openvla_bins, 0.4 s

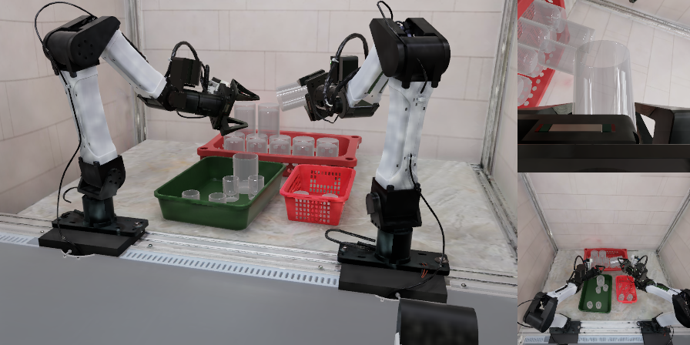R 118 -203 1275, -42 -24 87, -29 -88 -38, 65. L -26 -158 1281, 91 9 41, -34 72 60, 84. Camera 489, 0 -94 -33

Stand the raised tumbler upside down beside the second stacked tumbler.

138 128 148 139 122 70 148 122 150 127 147 116 183 229
